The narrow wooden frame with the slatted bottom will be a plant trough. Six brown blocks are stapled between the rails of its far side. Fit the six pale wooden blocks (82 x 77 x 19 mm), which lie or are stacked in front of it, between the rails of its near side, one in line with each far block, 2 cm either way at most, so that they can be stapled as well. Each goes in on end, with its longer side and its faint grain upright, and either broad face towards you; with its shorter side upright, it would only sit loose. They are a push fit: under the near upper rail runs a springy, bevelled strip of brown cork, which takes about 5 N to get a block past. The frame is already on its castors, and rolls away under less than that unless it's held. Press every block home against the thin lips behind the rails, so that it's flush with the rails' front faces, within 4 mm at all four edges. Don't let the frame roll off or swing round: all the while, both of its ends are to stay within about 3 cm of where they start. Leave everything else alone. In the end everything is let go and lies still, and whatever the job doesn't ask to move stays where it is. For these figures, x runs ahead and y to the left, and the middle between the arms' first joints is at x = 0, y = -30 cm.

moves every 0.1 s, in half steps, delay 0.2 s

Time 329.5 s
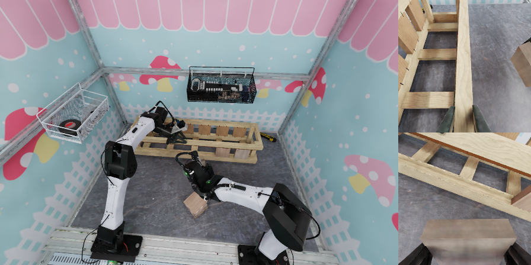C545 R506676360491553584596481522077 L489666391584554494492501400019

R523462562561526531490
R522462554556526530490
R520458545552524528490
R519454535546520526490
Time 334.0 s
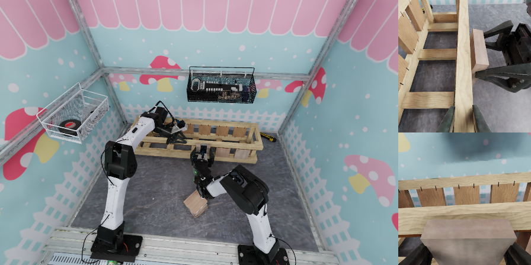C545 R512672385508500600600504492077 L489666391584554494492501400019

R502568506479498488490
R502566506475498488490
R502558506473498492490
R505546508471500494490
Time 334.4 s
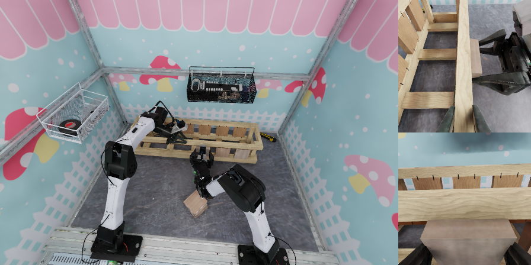C545 R512678386508505600600500492077 L489666391584554494492501400019

R506544506467500493490
R506544506467500493490
R507538508469500494490
R507530510474498496490
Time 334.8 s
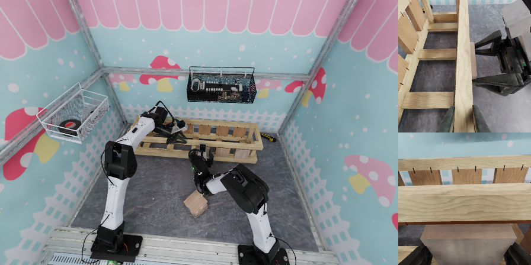C545 R512679387508513599600500492077 L489666391584554494492501400019

R505518514484498497490
R505506518492500501490
R505504518
R505502516500500500490
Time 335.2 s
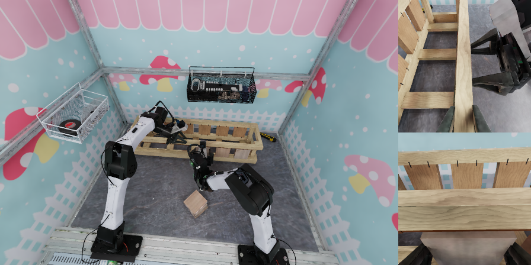C545 R512679389508521597600500492077 L489666391584554494492501400019

R505502514
R505502512
R505502512
R505502512
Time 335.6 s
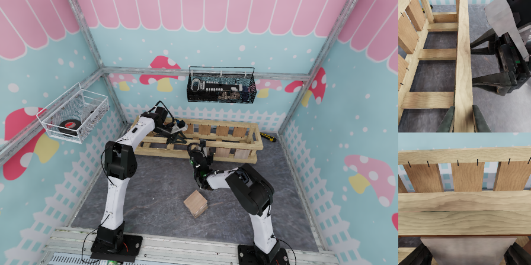C545 R512679390508522597600500492077 L489666391584554494492501400019

R507502511
R505502512
R505502512
R505502510
R505502508
R505502508
R505502508
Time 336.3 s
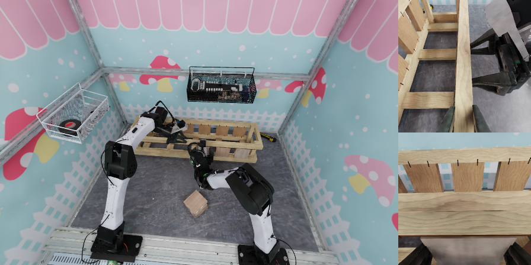C545 R512679390507522597600500493077 L489666391584554494493501400019

R505502508
R505502508
R505502508
R505502508
R505502508
R505502508
R505502508
R500502502500500500490
R496504498498500498490
R496504498498500498518
R496504498498500498518
R496504498498500498516
R493514490
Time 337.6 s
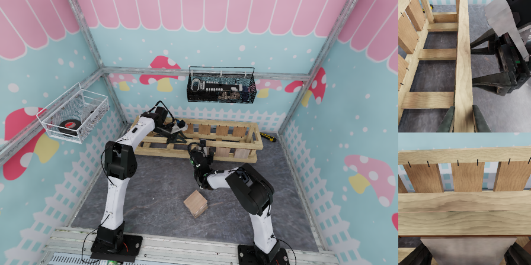C545 R512678391507522597600501493085 L489666391584554494492501400019

R493516487
R495516488
R501514482
R502512476496502498500
R497518458494500496500 L499504508
R494516446494496494500 L499506514504496502490
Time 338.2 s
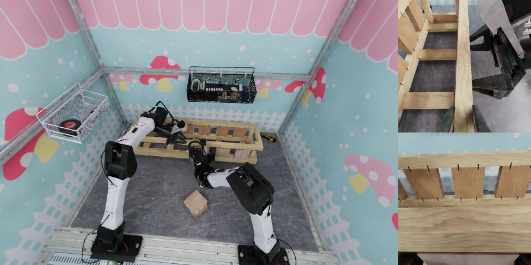C545 R512678391507522597600501493093 L489666391584553493491501400019

R489488435489482491500 L499504514504496502540
R487454433487468491500 L499504514504496502540
R485426439487456491500 L497506514502496504540
R480422443487448491500 L489520515495490512537
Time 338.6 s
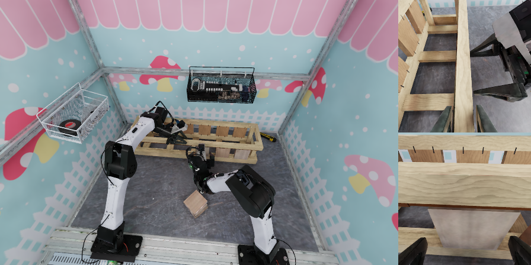C545 R510682383503527596600496498093 L489664391586551493490503401042

R480442447483442487500 L483528515489488517531
R482462449479440482500 L481532510485486519514
R489470459479440482500 L480522506485488519500
R489468461479438482500 L480518502482488521500
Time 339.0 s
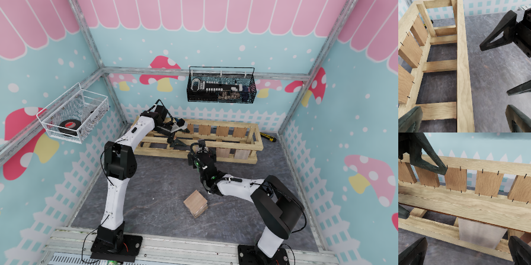C545 R507665376481529594598497521093 L491660391588547493488508401093

R484460469481434485500 L480498506483488519500
R480450475483434487500 L481492510485488519500
R480448479485434491500 L481520510482488521500
R480456479485434491500 L483554509476488522500
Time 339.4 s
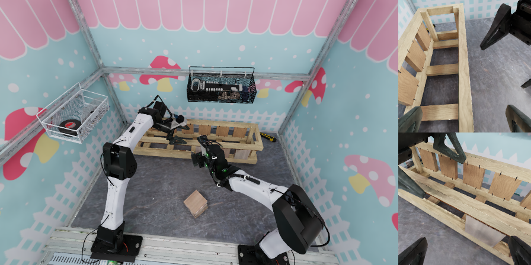C545 R508659374460539583589493546093 L491652390588547494488510401093

R482466479485434491500 L483580509472488522500
R485476483485434489500 L483584513474488522500
R485494489483434489500 L483578515478488522500
R487512491479434488500 L483578515478488522500
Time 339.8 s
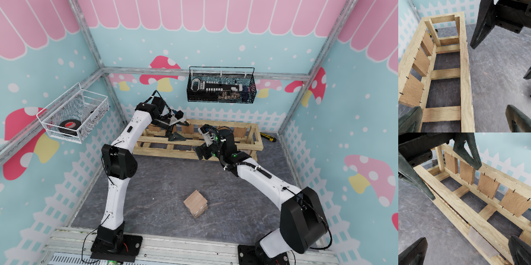C545 R507648376441543569574493567093 L491647390588547495488510401093

R491522491477436488464 L485570513481490519500
R493522489479436490464 L487550509487492517500
R495524490481442491481 L495500488497494512500
R497526492481446493500 L502454472505494508500
